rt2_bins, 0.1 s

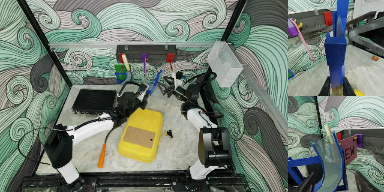R 452 -161 348, 61 78 14, 79 -61 -7, 63. L 405 -75 296, 80 -58 -17, -60 -79 -15, 18. Camera -126 -55 908, 64 0 -77, -1 -100 0

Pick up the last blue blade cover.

0 129 129 128 128 128 128 78 128 128 128 128 128 128 255
